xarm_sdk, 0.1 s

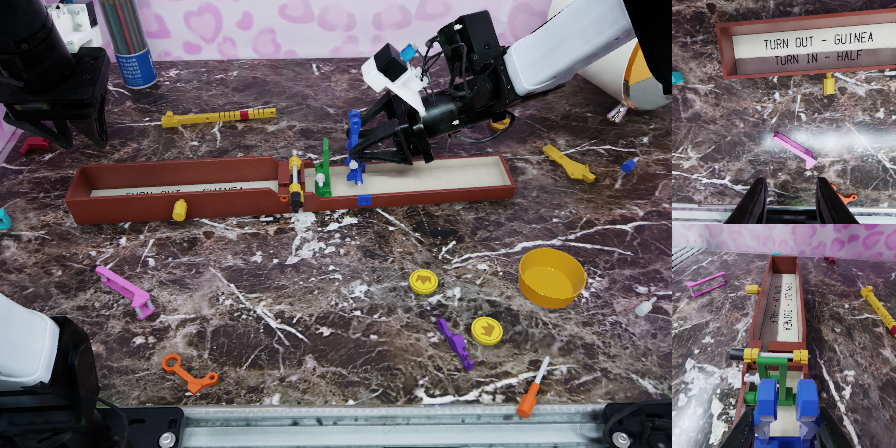R 378 24 81, -7 94 -33, 100 8 1, 37. L 247 314 195, 21 1 -98, 0 -100 -1, 33. Camera -219 45 540, 70 1 -72, 0 -100 -2
right.set_servo_cartesian([378.2, 23.8, 80.7, 178.0, -70.4, 96.6])
right.set_gripper_position(336)
left.set_servo_cartesian([246.8, 313.9, 194.8, -179.7, -12.0, 0.1])
left.set_gripper_position(307)

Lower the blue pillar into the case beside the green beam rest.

right.set_servo_cartesian([378.1, 22.6, 74.8, 180.5, -69.5, 93.7])
right.set_gripper_position(280)
left.set_servo_cartesian([246.8, 313.9, 194.7, -179.7, -11.9, 0.1])
left.set_gripper_position(305)
